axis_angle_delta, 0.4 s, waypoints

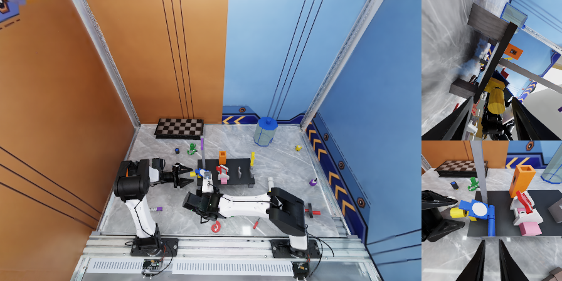R 245 75 104, 85 2 -53, 3 -100 0, 21. L 315 168 78, 12 -99 -4, 44 2 90, 64. Camera -131 52 897, 64 1 -77, 1 -100 -1

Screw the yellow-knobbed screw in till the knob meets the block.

right position: 0.0 0.0 0.0; rotation: -0.37 0.54 0.76 0.5; gripper: 2.1
left position: 0.3 0.4 1.0; rotation: -0.01 -0.98 0.18 3.0; gripper: 6.3
